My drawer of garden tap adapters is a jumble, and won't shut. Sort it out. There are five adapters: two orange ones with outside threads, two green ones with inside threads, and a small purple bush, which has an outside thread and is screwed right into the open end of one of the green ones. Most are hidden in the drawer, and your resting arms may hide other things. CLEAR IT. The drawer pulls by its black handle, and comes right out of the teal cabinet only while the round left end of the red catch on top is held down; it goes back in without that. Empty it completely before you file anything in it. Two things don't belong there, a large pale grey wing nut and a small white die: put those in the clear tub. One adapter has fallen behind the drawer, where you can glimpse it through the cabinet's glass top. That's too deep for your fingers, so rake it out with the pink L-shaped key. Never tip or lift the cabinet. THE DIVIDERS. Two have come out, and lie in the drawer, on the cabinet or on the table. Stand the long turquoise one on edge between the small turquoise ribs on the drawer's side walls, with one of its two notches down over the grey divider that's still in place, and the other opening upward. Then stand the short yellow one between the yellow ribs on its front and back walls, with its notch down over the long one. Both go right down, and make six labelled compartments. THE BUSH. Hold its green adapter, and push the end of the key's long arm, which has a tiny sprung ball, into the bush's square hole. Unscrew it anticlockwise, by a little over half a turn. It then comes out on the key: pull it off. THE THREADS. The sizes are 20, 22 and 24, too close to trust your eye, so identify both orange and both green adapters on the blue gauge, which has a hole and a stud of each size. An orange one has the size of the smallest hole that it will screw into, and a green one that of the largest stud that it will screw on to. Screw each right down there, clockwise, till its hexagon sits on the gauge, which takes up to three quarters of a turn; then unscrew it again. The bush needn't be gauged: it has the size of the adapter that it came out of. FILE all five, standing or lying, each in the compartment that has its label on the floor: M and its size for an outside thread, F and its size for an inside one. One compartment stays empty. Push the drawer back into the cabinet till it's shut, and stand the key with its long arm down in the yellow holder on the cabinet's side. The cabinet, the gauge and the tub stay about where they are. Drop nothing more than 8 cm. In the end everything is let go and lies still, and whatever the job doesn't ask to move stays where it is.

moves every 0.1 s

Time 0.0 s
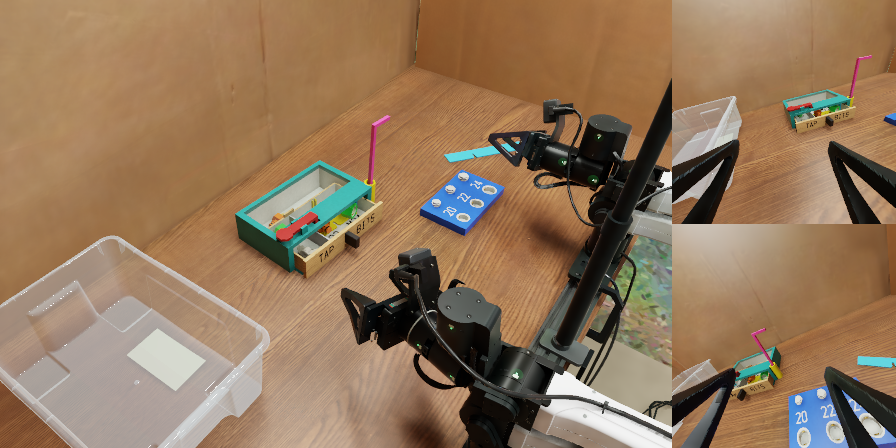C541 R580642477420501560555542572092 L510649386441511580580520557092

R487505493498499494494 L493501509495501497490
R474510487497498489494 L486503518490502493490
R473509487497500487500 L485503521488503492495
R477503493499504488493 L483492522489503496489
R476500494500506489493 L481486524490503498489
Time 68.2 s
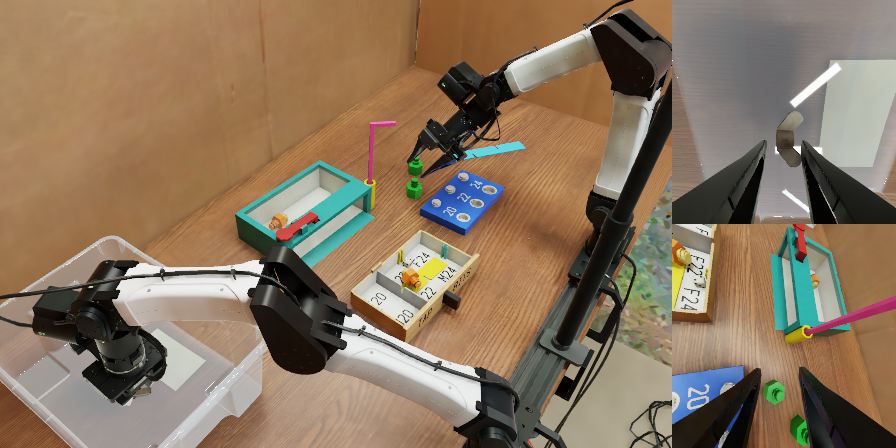C541 R542667483433572482435456562040 L420689365489599507559500580036

R503507466521484488500
R503506468522484489500
R503505468522484489500
R504506469522484488500
R504506470522485488500
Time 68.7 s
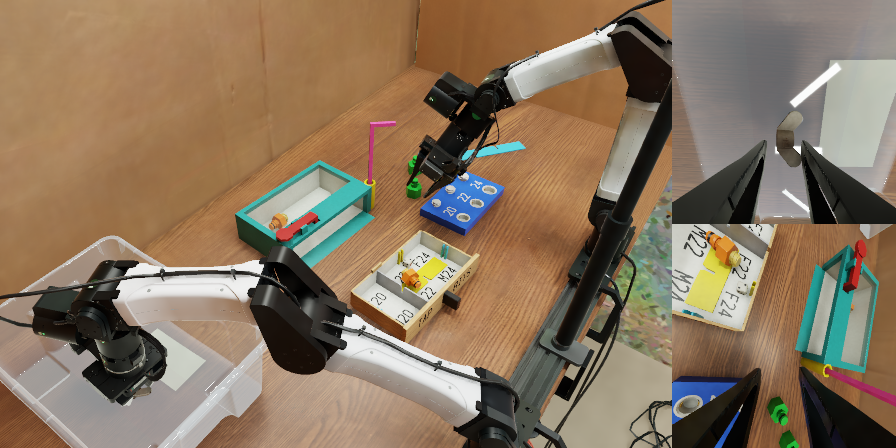C541 R541669466448584484417455533040 L420689365489599507559500580036

R502504472522485489500
R500500474523485491500
R497497475523485492500
R494493477523484493500
R493492477523484494500
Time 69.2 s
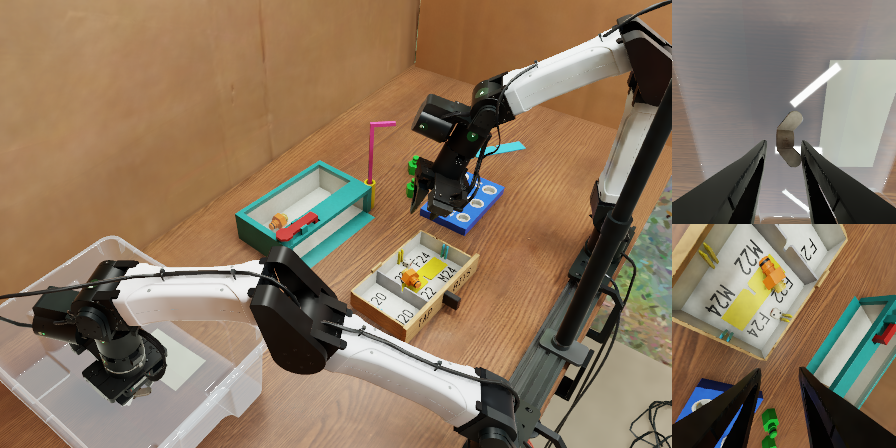C541 R541670450463593492407464503040 L420689365489599507559500580036

R493495477523485493500
R494498476523485492500
R495502477523485491500
R494502477523485491500
R493502477522484492500
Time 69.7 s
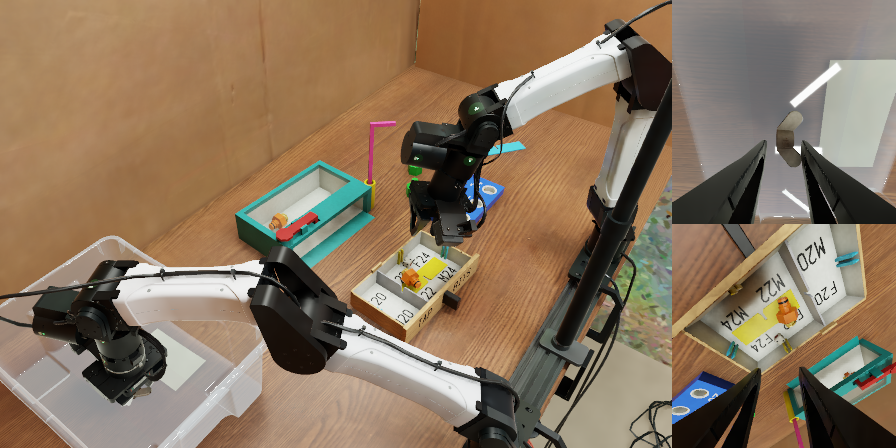C541 R540670435475597506406477473040 L420689365489599507559500580036

R492502477521483492500
R493505479519483492500
R493507482516485492500
R494508487514487493500
R494510493511490495500
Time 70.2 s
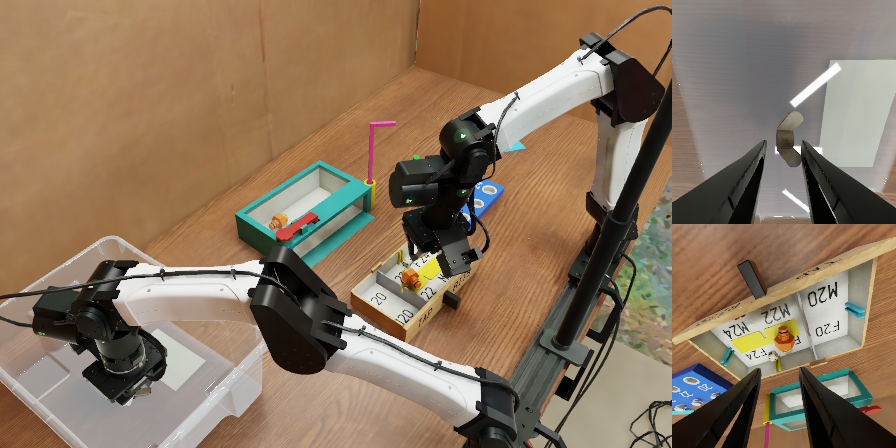C541 R538672424485597516412494453040 L420689365489599507559500580036

R495510497508493497500
R497511500507494498500
R497509500506495499500
R497509499506495498500
R497511499506495498500
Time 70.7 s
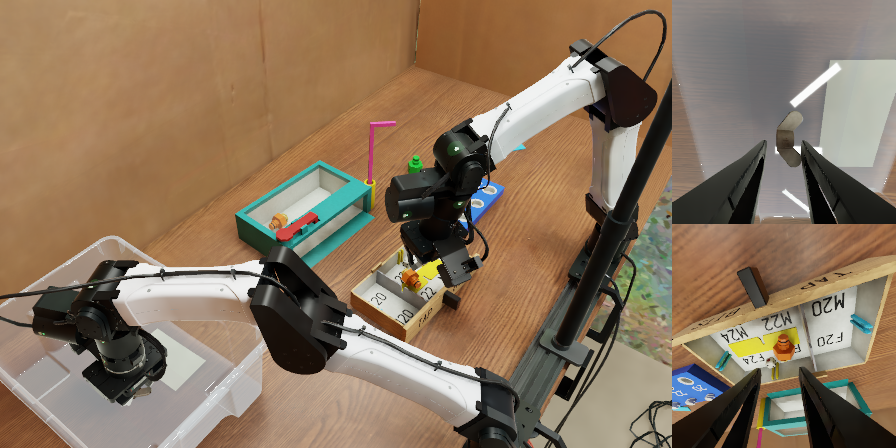C541 R538675423487598518414498449040 L420689365489599507559500580036

R496511499506495499500
R496509500506496500500
R496506501505496500500
R497505502505497500500
R497504502505497500500
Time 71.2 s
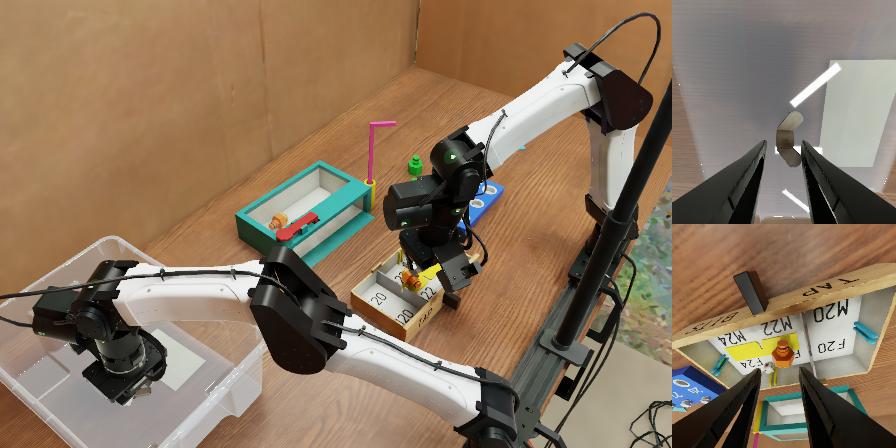C541 R538678422489598519415500447040 L420689365489599507559500580036

R497503502505498500500
R497503502505498500500
R496503502505498501500
R497501502504498501500
R497500502503498501500
R498500501
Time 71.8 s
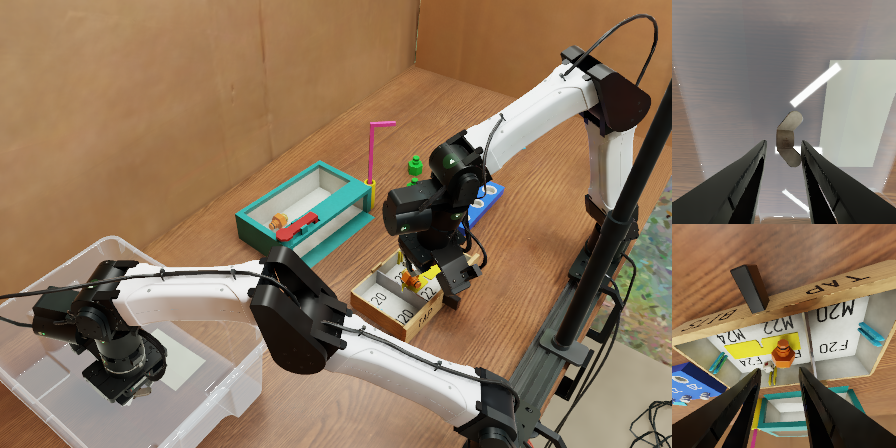C541 R538679422488597522416503446040 L420689365489599507559500580036

hold
hold
hold
hold
R500507501499501500489
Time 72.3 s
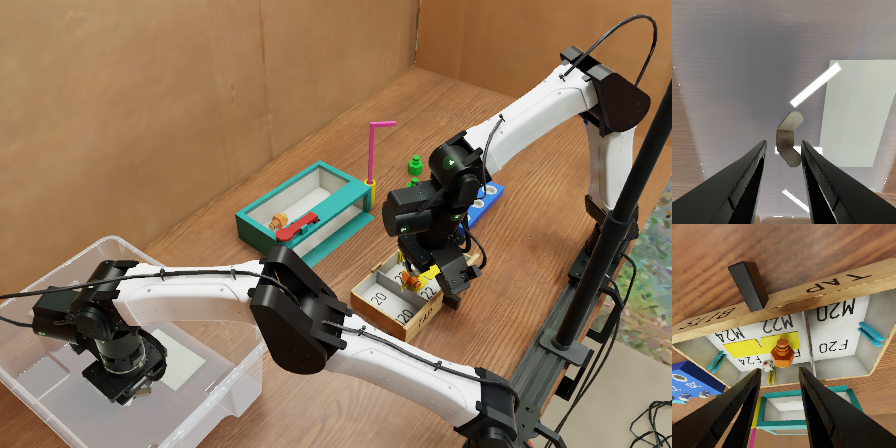C541 R537679422487597523417502445038 L420689365489599507559500580036

R501514503499502500489
R504518504500502499493
R510521505500502496500
R512521506501502495500
R511520506500502496500
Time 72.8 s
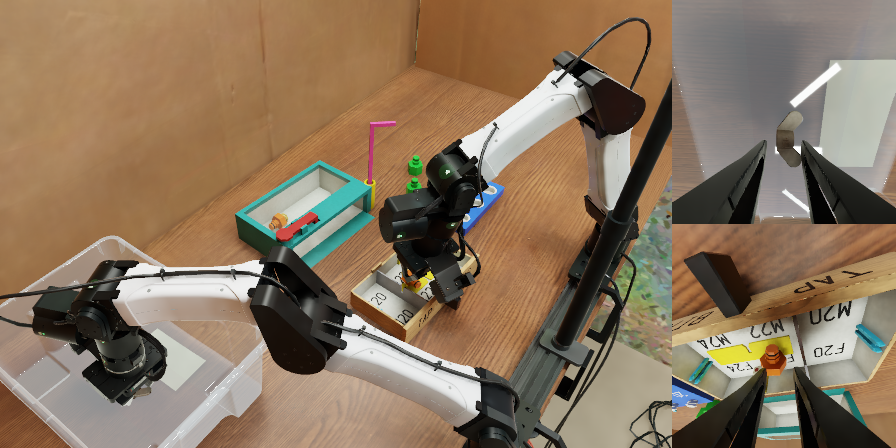C541 R535683421485596522416499445029 L420689365489599507559500580036

R511516506500502496500
R511515506500502496500
R510515506500502496500
R511516506500502496500
R511517506501502496500
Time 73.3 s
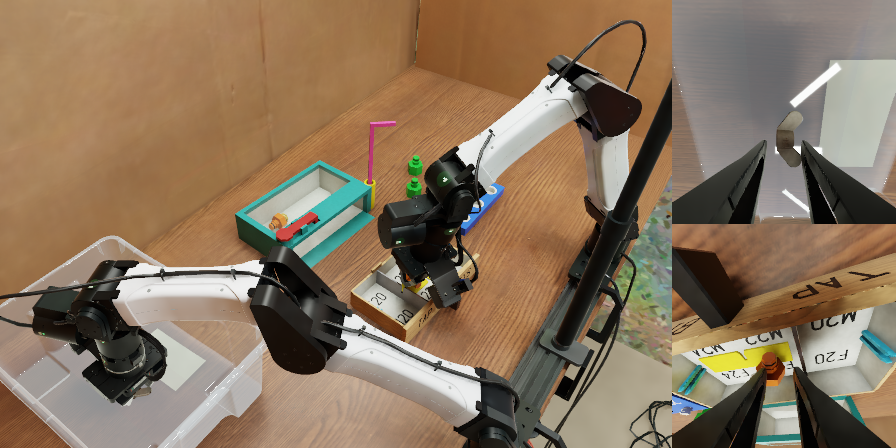C541 R534686421485596522416499445029 L420689365489599507559500580036

R511517505501502496500
R512518506500502496500
R513518506500502495500
R514517505500502495500
R514517505500502495500
R514517505500502495500
R514517505500502495500
R514517505500502495500
R514517505500502495500
R514517505500502495500
R511504502500502495500
R508491499500502495500
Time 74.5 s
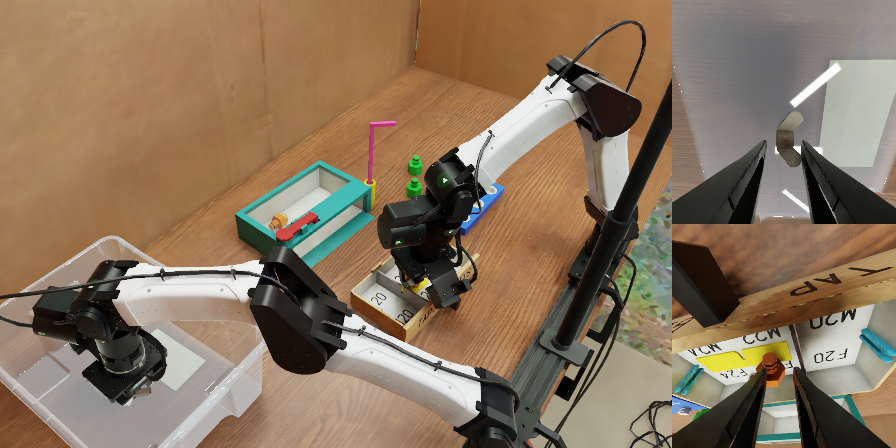C541 R534686422485596523416500445029 L420689365489599507559500580036

R509490498500502496500
R506491496
R510494497
R512494499
R511494501499503499500
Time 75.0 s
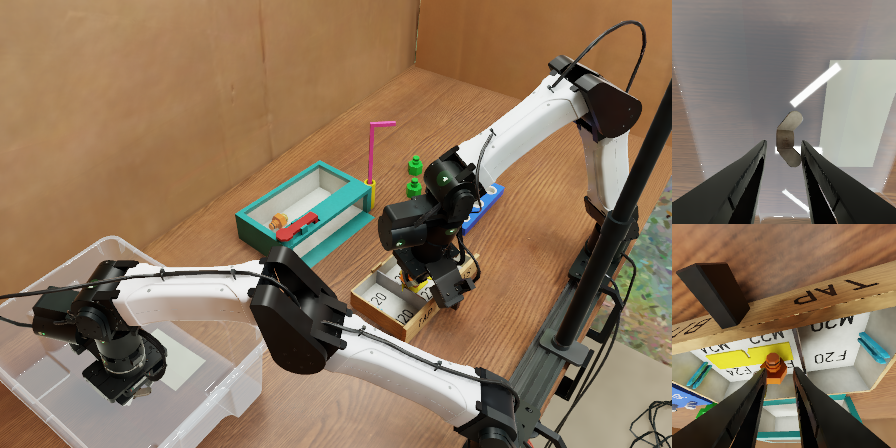C541 R535684421486596523417502445029 L420689365489599507559500580036

R511494502499503499500
R510494502
R509494501
R509494501
R509494501
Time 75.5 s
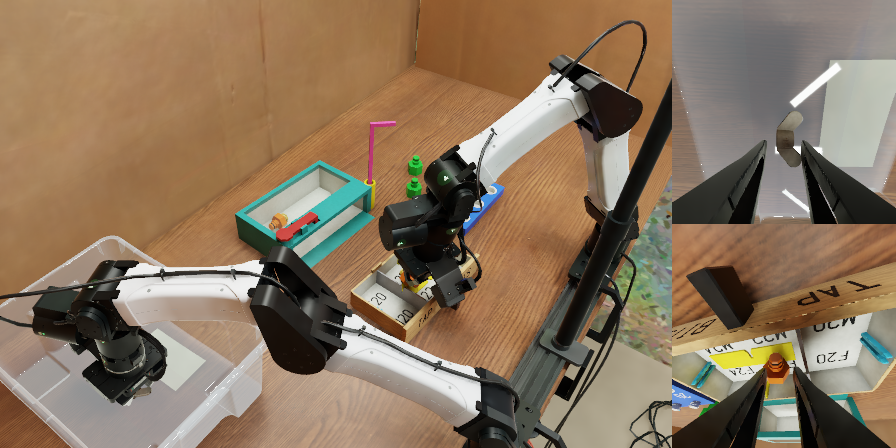C541 R536684421487596524416503445029 L420689365489599507559500580036

R508495501
R506498500
R504500500
R503502500
hold
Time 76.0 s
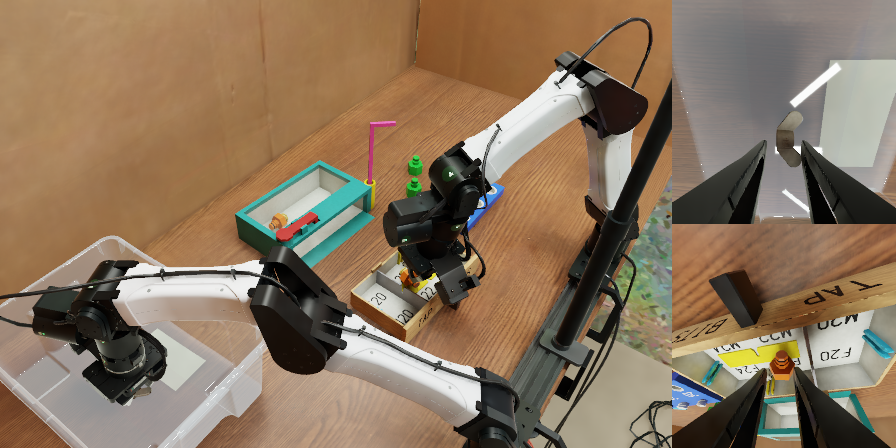C541 R538683421488596524415502447029 L420689365489599507559500580036

hold
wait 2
R500502500
R501505501
R501507501
R501508502
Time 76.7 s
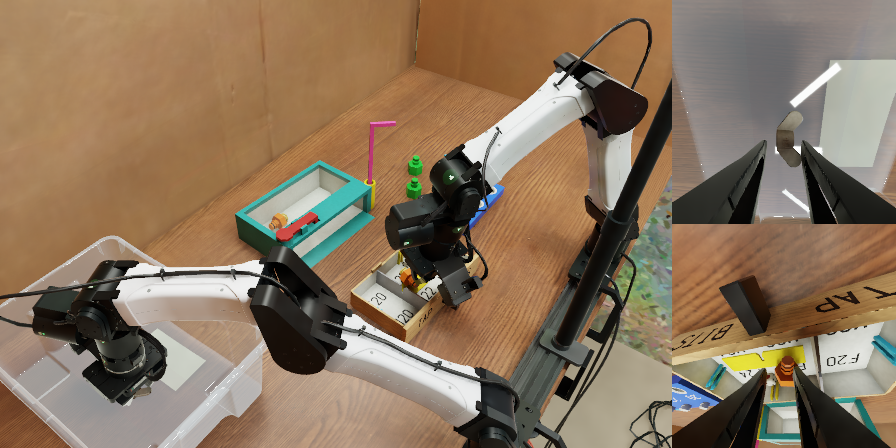C541 R539684422489597524415504447029 L420689365489599507559500580036

R499508501499501501500
R500509502
R499509502
R500510503
R499508503
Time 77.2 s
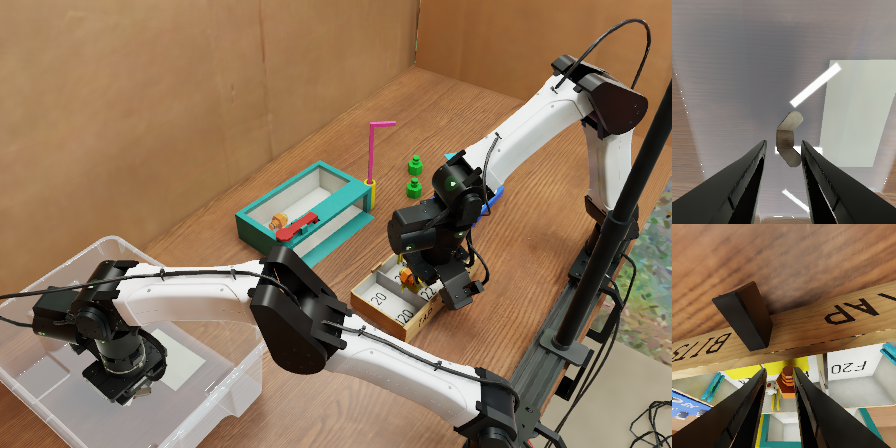C541 R541687422489597523415503447029 L420689365489599507559500580036

R496508503
R492508503500502501500
R490508503
R488509503
R489509503
